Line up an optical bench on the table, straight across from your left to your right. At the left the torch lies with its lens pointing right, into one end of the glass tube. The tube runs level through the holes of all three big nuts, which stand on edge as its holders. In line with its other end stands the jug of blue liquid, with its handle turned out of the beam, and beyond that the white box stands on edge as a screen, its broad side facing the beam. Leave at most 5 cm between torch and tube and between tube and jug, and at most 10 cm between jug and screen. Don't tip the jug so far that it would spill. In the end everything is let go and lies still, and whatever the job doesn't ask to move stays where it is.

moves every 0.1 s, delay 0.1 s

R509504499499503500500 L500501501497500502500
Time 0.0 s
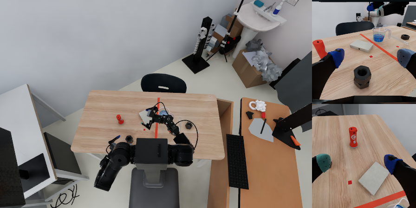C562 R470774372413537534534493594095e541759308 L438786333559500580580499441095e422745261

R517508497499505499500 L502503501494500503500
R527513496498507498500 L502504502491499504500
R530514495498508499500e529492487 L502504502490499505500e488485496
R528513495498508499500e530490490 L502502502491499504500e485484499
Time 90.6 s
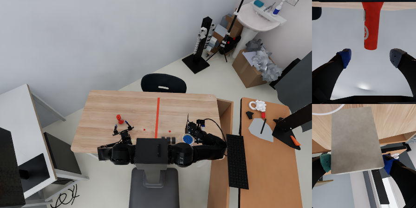C562 R577791343557581511512479597085e578725300 L423800371464516592407500463070e414750303

R502508489496498497490
R502509491497498498490
R502509491497498498490
R501508493497498499490e498507495
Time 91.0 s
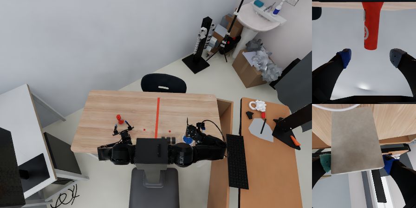C562 R579794339560579509508483598085e578725299 L423800371464516592407500463070e414750303

R500508493497498499490e498508495
R499506496
R499506497
R499507499
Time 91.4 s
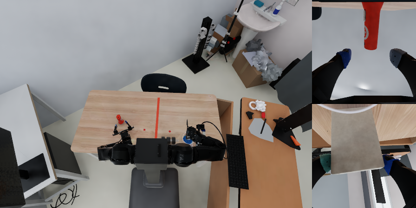C562 R579796337561579507506486599084e578727298 L423800371464516592407500463070e414750303

R498509498
R498506499
R498503499
R498502499
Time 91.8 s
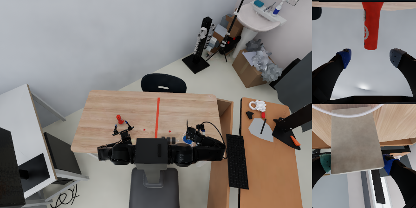C562 R579798337561579507506486599084e577728298 L423800371464516592407500463070e414750303

R498502499
R498502499
R498502499
R498502499
R499501499
hold
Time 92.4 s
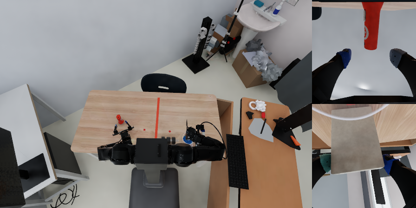C562 R579798337561579507506486599084e577728298 L423800371464516592407500463070e414750303

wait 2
R500502500
R500504501
R499506501
R499506500
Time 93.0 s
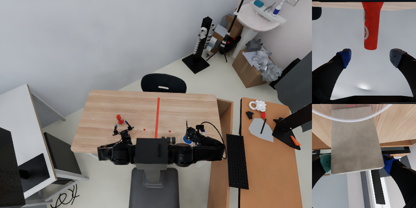C562 R579799337561579508506486599084e577729299 L423800371464516592407500463070e414750303

R499503500
R500501500
R500500500500500500514
R500500500500500500511
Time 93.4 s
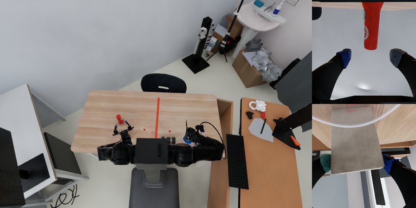C562 R579800337561579507506486599085e577729299 L423800371464516592407500463070e414750303

R500500500500500500509
hold
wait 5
R496496500500500502500
R493491500500500503500
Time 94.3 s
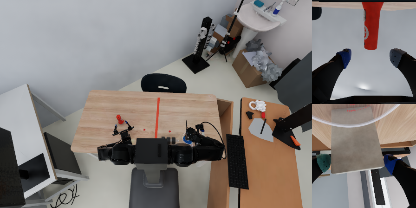C562 R578800337561579507506486599094e577729299 L423800371464516592407500463070e414750303

R489483498500499505500
R489476498501499505500
R492473494501499505500
R495472490501499504500
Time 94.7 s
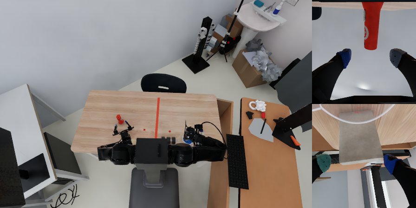C562 R573793335554584507507487599094e579724296 L423800371464516592407500463070e414750303

R501476488
R502481489
R502489493
R500495498
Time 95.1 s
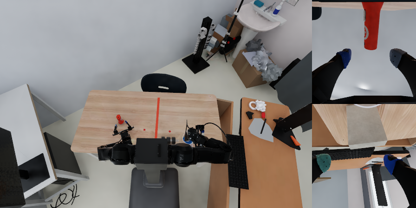C562 R574786331554584508506487599094e580718293 L423800371464516592407500463070e414750303

hold
hold
hold
L499501502499500499500
L498502503498500499500
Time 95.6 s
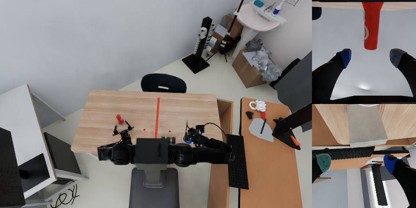C562 R574786330553584508506487599094e581717292 L423801371464516592407500463070e414750303

L497503508496500499500
L496504511495500498500
L493504515496500499500
L492505515497500500500
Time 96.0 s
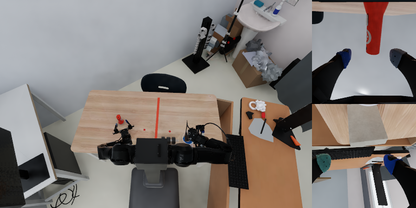C562 R574785330553584508506487599094e581717292 L423802375465522591407500464070e414749305

L494503512498500500500
L496502510
L497503509
L497502509
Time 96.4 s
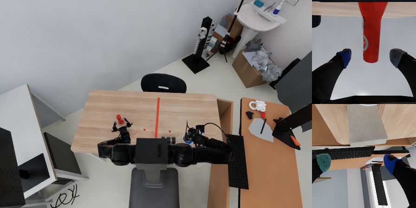C562 R574785330553584508506487599094e581717292 L420804379464524590407500463070e414749308

L497502508
L499501507
L498501507
L498501507
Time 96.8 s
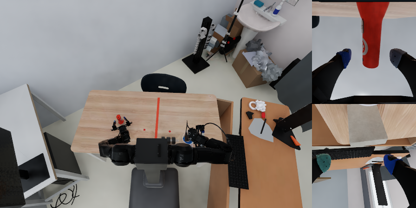C562 R574785330553584508506487599094e581717292 L419805382464524590407500463070e415749309

L499501505
L500501503499500500460
L501500502499500500460
L501499501500500500460
